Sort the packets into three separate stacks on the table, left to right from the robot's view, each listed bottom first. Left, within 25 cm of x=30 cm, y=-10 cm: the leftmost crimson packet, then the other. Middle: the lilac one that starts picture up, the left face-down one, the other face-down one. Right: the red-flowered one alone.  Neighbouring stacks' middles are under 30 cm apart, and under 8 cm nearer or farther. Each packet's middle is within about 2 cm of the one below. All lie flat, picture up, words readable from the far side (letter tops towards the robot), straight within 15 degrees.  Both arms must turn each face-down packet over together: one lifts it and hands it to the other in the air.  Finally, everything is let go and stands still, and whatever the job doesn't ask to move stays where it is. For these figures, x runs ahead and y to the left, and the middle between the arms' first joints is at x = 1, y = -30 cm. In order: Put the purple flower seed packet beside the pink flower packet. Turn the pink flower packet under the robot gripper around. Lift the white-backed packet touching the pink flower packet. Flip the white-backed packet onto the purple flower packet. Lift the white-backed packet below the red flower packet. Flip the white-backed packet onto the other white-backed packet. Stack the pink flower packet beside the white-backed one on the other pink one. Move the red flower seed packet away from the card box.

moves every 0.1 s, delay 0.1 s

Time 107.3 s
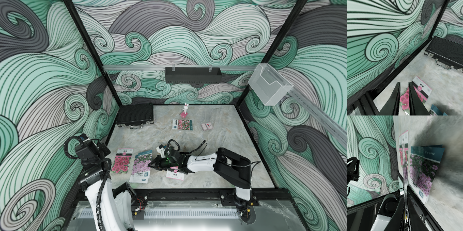C550 R461678300408539496539592499003 L397643314441553560573503569015

R488503500
R489503501
R490504501
R490505500
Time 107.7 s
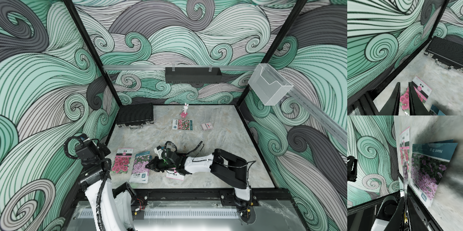C550 R458679299408539497539592500003 L397643314441553560573503569015

R491505499
R493503501
R495501503
R496500504
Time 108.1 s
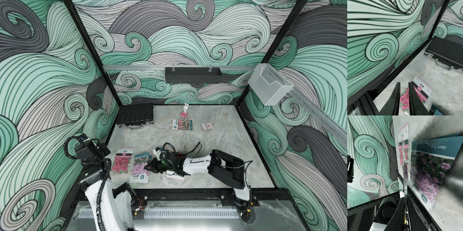C550 R456680297408539497539592499003 L397643314441553560572503569015

R496500504
R496500504
R497500503
R499501502
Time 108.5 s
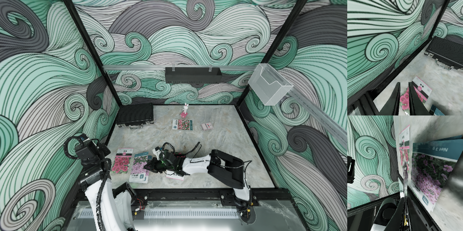C550 R455680298408539498539592500003 L397643314441553560572503569015

R500502501
R501503500
R501503499
R501502499
hold
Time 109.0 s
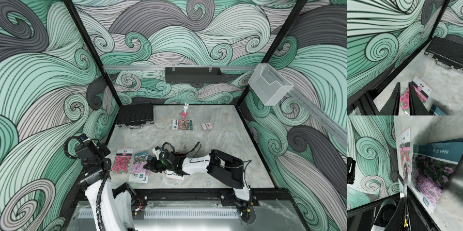C550 R455680299408539499539592500003 L397643314441554560572503569015

hold
hold
hold
R500507500500502500498
R500512500500503500498
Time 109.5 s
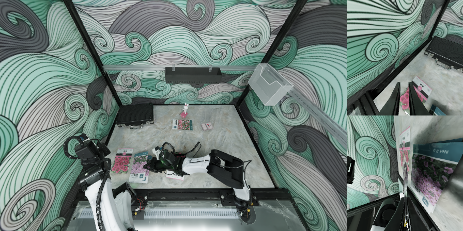C550 R455680299408539499539592501003 L397643314441553560572503569015

R500515501500504500498
R500514501499504500498
R501510502499503501498
R502508502499502502498
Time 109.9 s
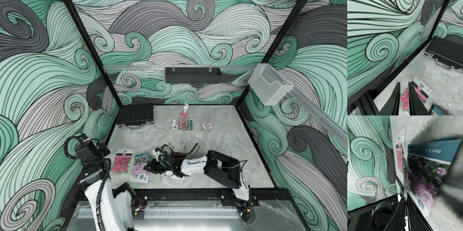C550 R454685298409541501541591501003 L397643314441553560572503569015

R502506501499502502498
R503504501
R503503500498502501520
R503502500498501501520
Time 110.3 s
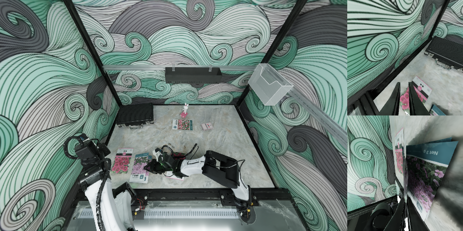C550 R454686299408540502540592501005 L397643314441553560572503569015

R503502500498501501515
R503503500
R503503500
R502502500
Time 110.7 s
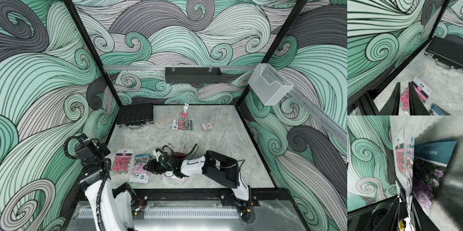C550 R454686299408539502539592500021 L397643314441553560572503569015

R501502500499501498500
R501503500500500495500
R501506501500500491500
R501508500500500486500
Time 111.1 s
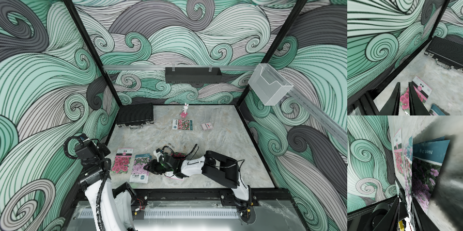C550 R455687298409541502541591498021 L397643314441553560572503569015

R499507501501500483500
R499506500501499481500
R501507499502499480500
R505510499502499480500
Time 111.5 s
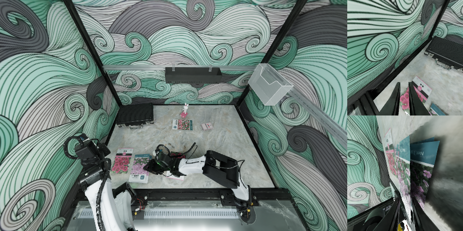C550 R454690299415553502553585497021 L397643314441553560572503569015

R513509498501499484500
R519508498501499488500
R524504499501499492500
R525498500502498495500
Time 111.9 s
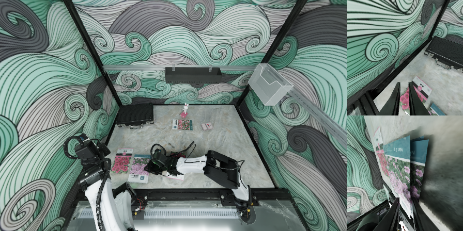C550 R456693298423563501563577496021 L397643314441553560572503569015

R524483500502498498500
R520472500
R517462502
R515456504
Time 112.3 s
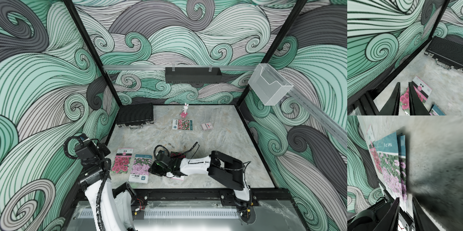C550 R462693297425566501566575497021 L397643314441553560572503569015

R512466503
R510479502
R509491500
R509495500500499497500
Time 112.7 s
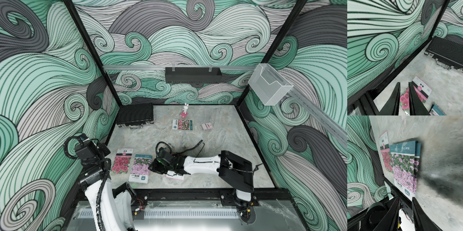C550 R463685297423564502564577498021 L397643314441553560572503569015

R507493501
R506492501
R505491501
R503490502
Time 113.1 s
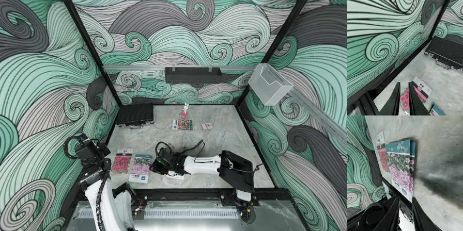C550 R465685297425566502566575497021 L397643314441553560572503569015

R501493501
hold
hold
hold
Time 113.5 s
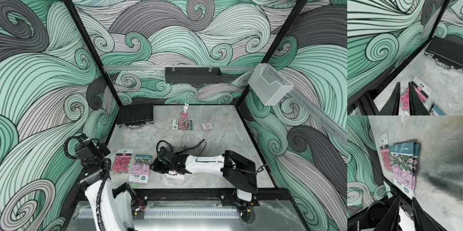C550 R466683298425566502566575498021 L397643314441553560572503569015

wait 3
R507499508 L506502500497502502500
R515496515500500498500 L512503500495505503500
R525493524 L519505499491508504500
R531489529501500497500 L524507497489510505500
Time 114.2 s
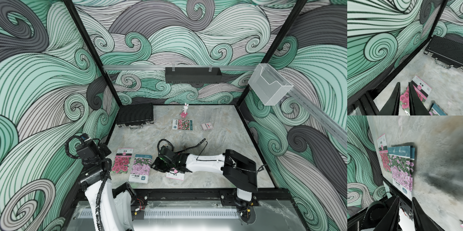C550 R468683300426567502567574498021 L399643314442554561574504567015

R531487527501499497500 L524508495488509506500
R532490525500498496500 L523508493487509507500
R533493522499497495500 L522508492486509507500
R534494523499497494500 L522508491486509507500
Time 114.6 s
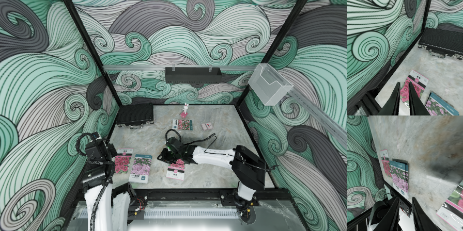C550 R478679312427568504568573497021 L408645315448557563582514556015

R524496513499497495500 L513507491489505506500
R523495514499496496500 L513508490490505506500
R523491517500496497500 L515508490490506507500
R527487524500497497500 L520508491489508507500
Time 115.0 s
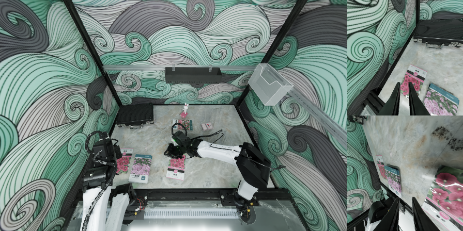C550 R487679318431573502573569496021 L415647314451561562586523545015

R519485521 L514506492491505506500
R519485519501497499500 L510506490491503506500
R521487518501496499500 L512508491490504506500
R527488524500496498500 L517510491489507507500
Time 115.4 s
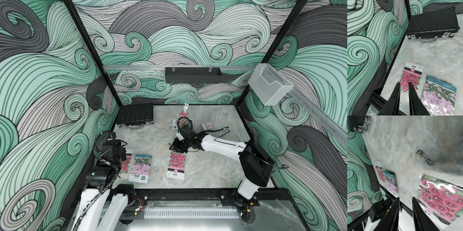C550 R496678326434575503575566495021 L422648313455563563589531533015

R520488520 L512508492491505506500
R520489519501497498500 L509509490491504506500
R521493518500496497500 L511508490491505507500
R527494523499497497500 L516509490490508508500
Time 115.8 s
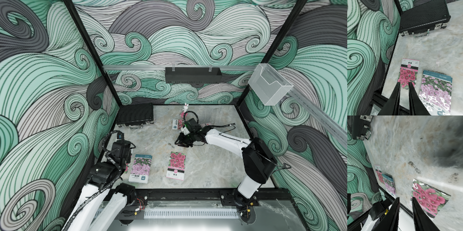C550 R504675334435576503576565496021 L428650312459567562591537521015

R521497519499498497500 L511508492492505506500
R522503519498498496500 L508508490493504507500
R522508517496496495500 L509507490493505507500
R527508523496496495500 L516508490492509508500
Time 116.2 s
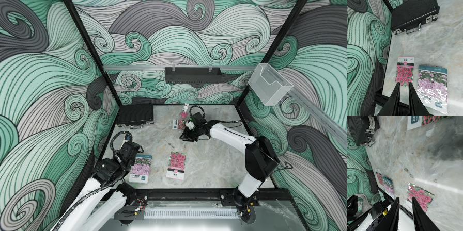C550 R512672342437577505577563497021 L435653311463570561591541508015

R522506518497498496500 L509506492494506507500
R523506517497498496500 L507507491494505508500
R523507517496497496500 L509507491494507508500
R526507524496497496500 L514508491493510509500
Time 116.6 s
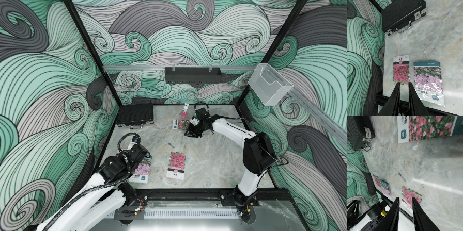C550 R521672349440580505579561497021 L441655309467573560589545495015

R521508518496498496500 L508506493495507508500
R523510516496498496500 L507506492495507508500
R523510516496497496500 L509506492495508508500
R528510524496497495500 L515508491494512509500
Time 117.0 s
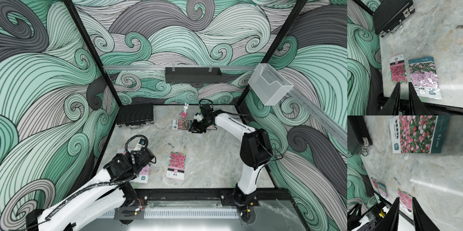C550 R529672357442581505581558497021 L447658307471575559586548482015

R522510518496498496500 L509506493495508508500
R524511517496498496500 L509507492496508507500
R525513515495497495500 L511508491495509507500
R529513523496498495500 L516510489494513508500
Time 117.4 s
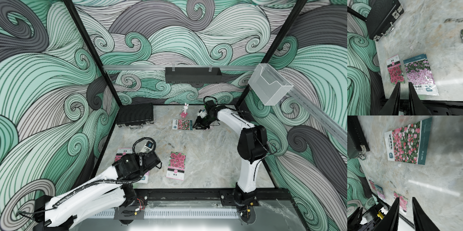C550 R536672365444583505583556497022 L453660306474576559581551470015

R524513517496499496500 L509508491495509507500
R526515515495499495500 L511510490494510507500
R526514516495498495500 L515512489494513508500
R523514518495498495500 L517512489494514507500
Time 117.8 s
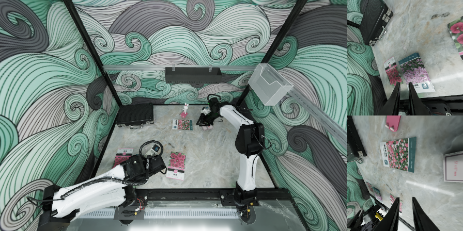C550 R544673373446584505584554498022 L459663303477578558574553459015

R519514509495499496500 L521516488493517508500
R511514498494499496500 L524518487493519509500
R503512493494498497500 L529521484493523511500
R500510494495499498500 L531524483493525511500
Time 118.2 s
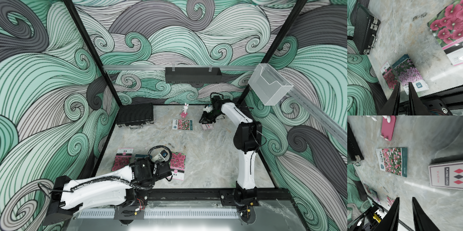C550 R550675378448586505586552498022 L468667300483580557563554443015

R499510496495499498500 L530525482493525511500
R498510497495499499500 L529526482494525511500
R499509498496499499500 L528528480494526511500
R500507497 L528529480495526511500
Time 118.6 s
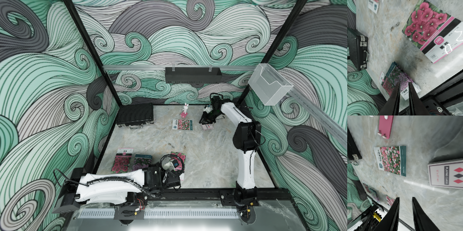C550 R550676377449586503586551497022 L480673295492583556542554427015

R500502498 L527530479496526511500
L527530480497526511500
L516523485498519509500
L513521487499518508500
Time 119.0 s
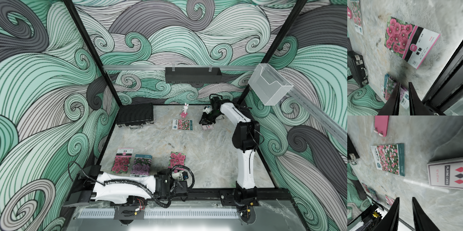C550 R550677377450586501586550496022 L491680288500584554518553417015

L510519488499516508500
L509520487499517509500
L505519490499514509500
L503516491500512508500
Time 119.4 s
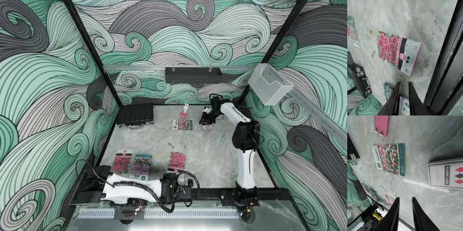C550 R550677377450586501586550496022 L497684285505585552504552415015

L501514492500510507500
L499514492501509507500
L498512493501508507500
L497512494501508507500
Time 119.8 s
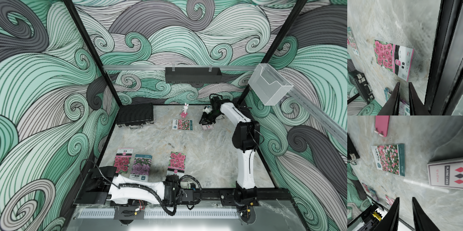C550 R550677377450586501586550496022 L500686283508585552496552415015

L497512494501508507500
L497511495500508507500
L495510495500506506500
L493509496500504506500
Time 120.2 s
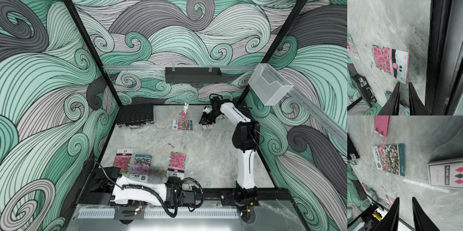C550 R550677377450586501586550496022 L502688282510585551490552415015

L491507497501503506500
L490507497501503506500
L490507497501503506500
L490507498501502506500
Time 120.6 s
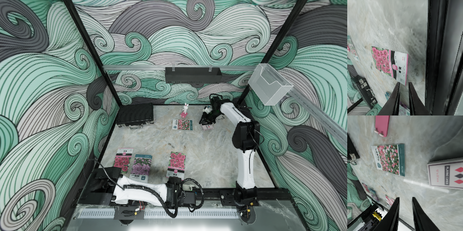C550 R550677377450586501586550496022 L503688281510585551489552415015

L490506499501502505500
L491505500501501504500
L493503500
L496500500
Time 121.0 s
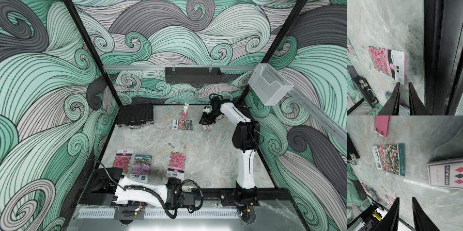C550 R550677377450586501586550496022 L501690281509586551486552416015

L498499501
L498499502
L498499502
hold
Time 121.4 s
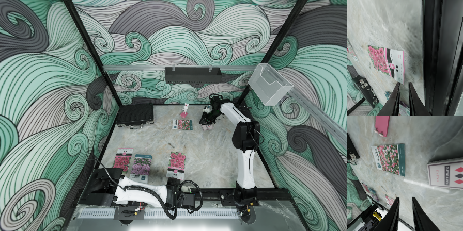C550 R550677377450586501586550496022 L501690281508586551485552416015

hold
hold
hold
hold
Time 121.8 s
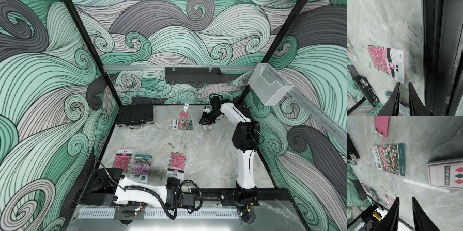C550 R550677377450586501586550496022 L500690281508585552484552416015

L501506503
L501512506500499500500
L503511506
L505512507
L506512507500498498500
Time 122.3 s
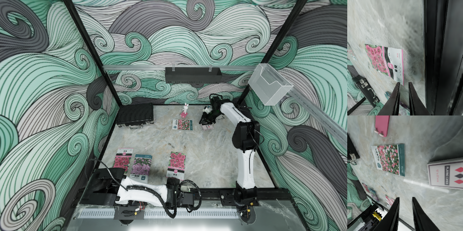C550 R550677377450586501586550496022 L499692282506585552483552416015

L506513507499498498500
L506510506
L506509506
L506509504
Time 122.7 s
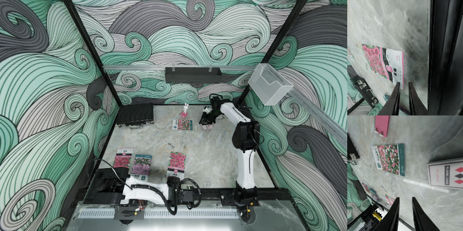C550 R550677377450586501586550496022 L500695284506585552485552416015

L505509503
L505508503
L505507502
L504508502
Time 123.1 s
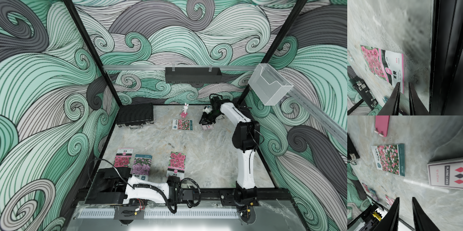C550 R550677377450586501586550496022 L500697285506585552485552416015

L504508502
L504507502
L504505501
L504504501
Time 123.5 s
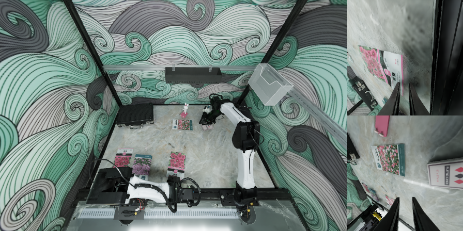C550 R550677377450586501586550496022 L500698285506585552485552416015

L503504500
L503504500
L502503500
L501503500
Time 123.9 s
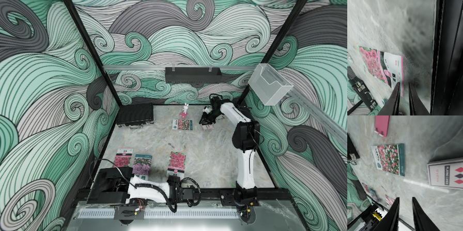C550 R550677377450586501586550497022 L500698285506585552485553416015

L501503500
L501503499
L500503498
L500503498
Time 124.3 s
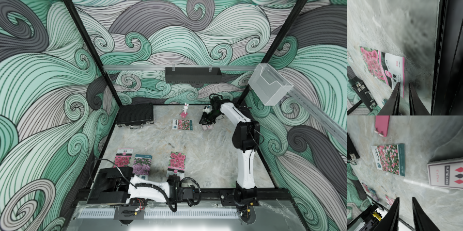C550 R550677377450586501586550497022 L501698286507585552486553416015

L500503498
L500503498
L500503498
L500503498
L500501500
L500500501
L500500504
L500500505
L500500507
L500500506
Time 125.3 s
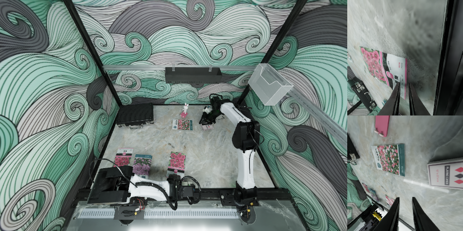C550 R550677377450586501586550497022 L501698287507585552487552416015

L499501505
L499503503
L499503501
L498503500
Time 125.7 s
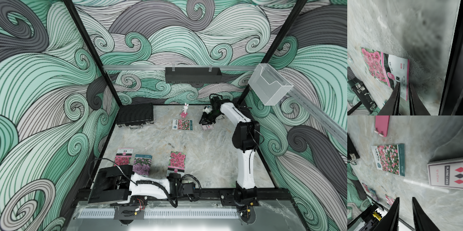C550 R550677377450586501586550497022 L502698289507585552486552416015

L498503500500500501495
L498503500500499501495
L497502500500499501494
L497502499500500501495
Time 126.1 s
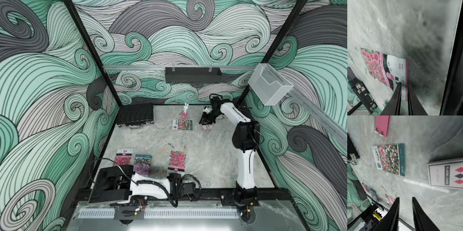C550 R550677377450586501586550497022 L502698289507585552486552416009

L497501499500500501495
L497500499
L497499499
L498499500
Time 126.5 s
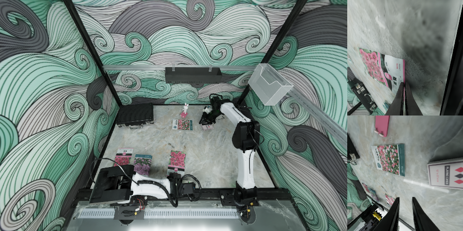C550 R550677377450586501586550497022 L502699289507585552486552416002

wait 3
L499495499
L499490499
L499486499
L500482499
L504478500
L509475500500500496500
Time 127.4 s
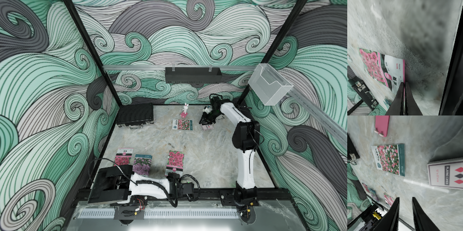C550 R550677377450586501586550497022 L499698289503586552484551416002

L512477501500500495500
L513481501500500495500
L512485501501500495500
L512487502501500495500
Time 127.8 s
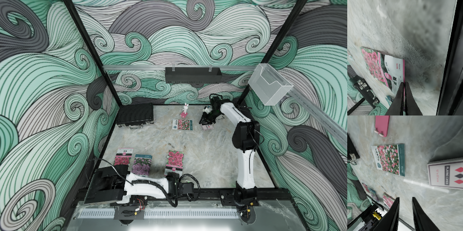C550 R550677377450586501586550497022 L498695288502586551484551415002

L514487502501500494500
L514487502501500494500
L513488502501500495500
L508492501501500496500
